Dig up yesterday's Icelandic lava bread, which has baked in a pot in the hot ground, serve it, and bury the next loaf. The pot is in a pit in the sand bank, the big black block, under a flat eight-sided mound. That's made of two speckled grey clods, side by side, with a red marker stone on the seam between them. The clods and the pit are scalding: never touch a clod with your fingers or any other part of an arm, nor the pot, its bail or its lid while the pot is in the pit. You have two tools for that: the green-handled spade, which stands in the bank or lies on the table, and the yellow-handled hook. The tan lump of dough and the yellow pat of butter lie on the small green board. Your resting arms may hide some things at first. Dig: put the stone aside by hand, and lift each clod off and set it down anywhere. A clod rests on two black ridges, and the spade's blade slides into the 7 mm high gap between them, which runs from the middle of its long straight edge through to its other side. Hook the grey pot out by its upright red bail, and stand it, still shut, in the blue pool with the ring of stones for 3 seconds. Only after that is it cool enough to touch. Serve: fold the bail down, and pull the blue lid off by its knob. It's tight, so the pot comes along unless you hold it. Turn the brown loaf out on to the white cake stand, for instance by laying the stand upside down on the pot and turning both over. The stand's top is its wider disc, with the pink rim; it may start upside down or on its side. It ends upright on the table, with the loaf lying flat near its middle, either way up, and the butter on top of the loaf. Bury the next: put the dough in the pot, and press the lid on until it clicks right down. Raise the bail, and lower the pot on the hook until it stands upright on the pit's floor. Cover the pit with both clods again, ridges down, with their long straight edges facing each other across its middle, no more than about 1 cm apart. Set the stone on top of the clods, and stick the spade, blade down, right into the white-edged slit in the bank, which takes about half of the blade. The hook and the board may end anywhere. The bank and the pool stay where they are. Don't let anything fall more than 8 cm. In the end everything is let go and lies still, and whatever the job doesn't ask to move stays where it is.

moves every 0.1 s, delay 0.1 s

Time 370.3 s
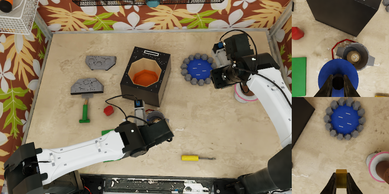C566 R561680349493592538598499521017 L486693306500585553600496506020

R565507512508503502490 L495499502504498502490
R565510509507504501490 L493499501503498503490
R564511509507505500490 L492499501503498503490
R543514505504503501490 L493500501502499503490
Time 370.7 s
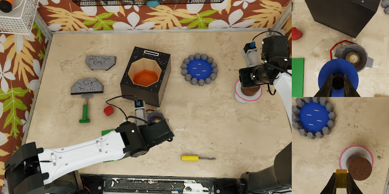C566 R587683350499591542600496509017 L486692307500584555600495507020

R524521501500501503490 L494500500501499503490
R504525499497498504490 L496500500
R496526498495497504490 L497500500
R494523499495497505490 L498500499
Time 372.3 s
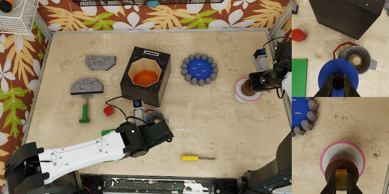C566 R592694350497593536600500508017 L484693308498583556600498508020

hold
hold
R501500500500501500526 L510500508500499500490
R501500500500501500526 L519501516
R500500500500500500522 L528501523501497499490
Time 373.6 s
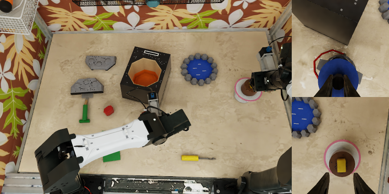C566 R593685347500590543600499502041 L496696316494583555599500511020

R481469509506518499500 L503503506
R479466510507516499500 L503503506
R482466508508515500500 L503503506
R483466508508510500500 L503503504
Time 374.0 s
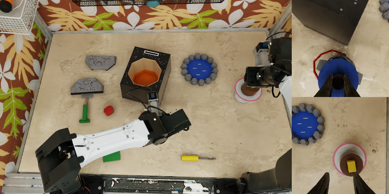C566 R585680350504589545600500491041 L496697316494583555599500511020

R482467508509506501500 L502502503
R486472507508503500500 L501501502
R494477504506503499500
R500481502505503499500
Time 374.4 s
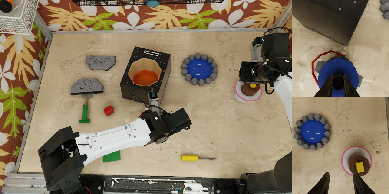C566 R580676352504588548599502488041 L496697317494583555599500511020

R501481502505503498500
R501483502505502498500
R501483502505502498500
R500484502504501498500
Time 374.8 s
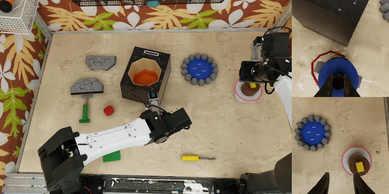C566 R580675352505587549599502487041 L496697317494583555599500511020

R500489501503501499500
R500496500
hold
R500503499
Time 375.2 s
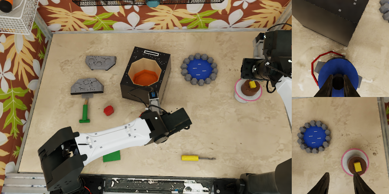C566 R580671353506585552599501486041 L496697317494583555599500511020

R500503499
R500503499
R499503500
R499503500
R500503500
R500502500
R500502500
R500502500
R500502500 L500503499499500501490
R500502500 L500507499499500502490
R500502500 L500510499498500503490
R500502500 L501511500498500503490
R500502500 L501510500498500503490
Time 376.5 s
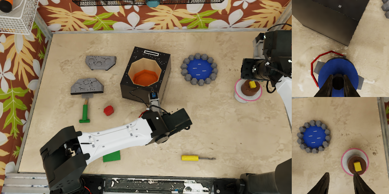C566 R580671353506585552599501486041 L496700317492584554599503512020

R500502500 L501509499
R500502500 L500510497498500503490
R500502500 L498513495497501503490
R500502500 L498513495497501503490
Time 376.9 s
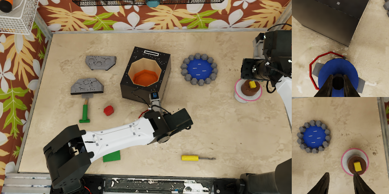C566 R580671353506585552599501486041 L496701318490583555599504512020

R500502500 L498511495497501503490
L498509495497501502490
L498508494497501502490
L498508494497501502490
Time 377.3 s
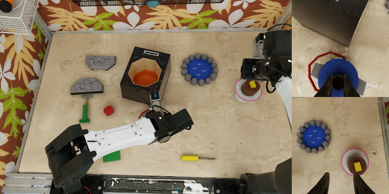C566 R580671353506585552599501486041 L496701318490583555599504512020

L498508494497501502490
L498508494497501502490
L498508494497501502490
L497508495497501502490
L497508495497500502490
L497508495497500502490
L497507495497500502490
L496507496497500502490
L496507496497500502490
L496507496497500502490
L496507495497500502525
L496507495497500502525
L497506496497500502521
L501503497
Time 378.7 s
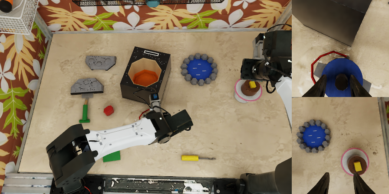C566 R580672352506585552599501486041 L495702317488583555599507512043

L502503497
L502503497
L503492493498504497500
L504482488498507496500
L507471484499509492500
L511461481500511489500
L525459475501518484500
